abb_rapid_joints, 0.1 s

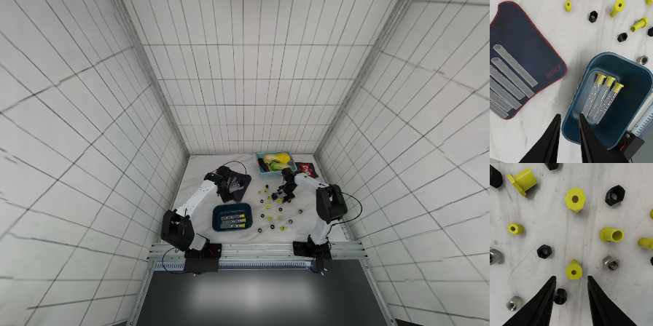R joints 21 106 72 -59 -14 -100, 291 -179 44, -12 23 -97, 90 43 -1, 44. L joints -23 84 71 -65 10 38, 257 159 151, 11 -24 -96, -89 -46 1, 24. Camera -126 69 923, 64 0 -76, -1 -100 0
T_ROB_R: MoveAbsJ [21.3,106.1,71.7,-59.2,-14.3,-100.4], vmax, fine, tool0;
T_ROB_R: g_MoveTo 44.0;
T_ROB_L: MoveAbsJ [-23.5,84.0,70.7,-65.0,10.2,38.1], vmax, fine, tool0;
T_ROB_L: g_MoveTo 23.6;

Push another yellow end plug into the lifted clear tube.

T_ROB_R: MoveAbsJ [22.2,108.4,70.9,-56.6,-13.9,-101.4], vmax, fine, tool0;
T_ROB_R: g_MoveTo 43.0;
T_ROB_L: MoveAbsJ [-20.0,90.1,76.2,-62.8,8.7,31.8], vmax, fine, tool0;
T_ROB_L: g_MoveTo 23.5;
